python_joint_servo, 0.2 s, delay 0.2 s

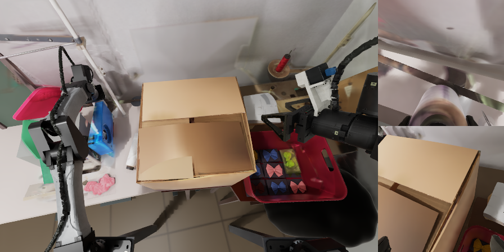R joints 7 71 72 -42 -26 -6, 336 -191 488, 62 53 -59, 52 -83 -21, 93. L joints 14 163 142 -35 -13 -8, 625 500 162, 46 34 -82, 45 -88 -12, 49. Camera 112 31 850, 45 0 -89, 0 -100 0
right.servo_j([0.125, 1.239, 1.257, -0.731, -0.461, -0.109])
right.gripper.move(0.093)
left.servo_j([0.236, 2.852, 2.472, -0.614, -0.228, -0.132])
left.gripper.move(0.049)

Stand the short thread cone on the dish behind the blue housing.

left.servo_j([0.231, 2.861, 2.494, -0.627, -0.230, -0.134])
left.gripper.move(0.006)
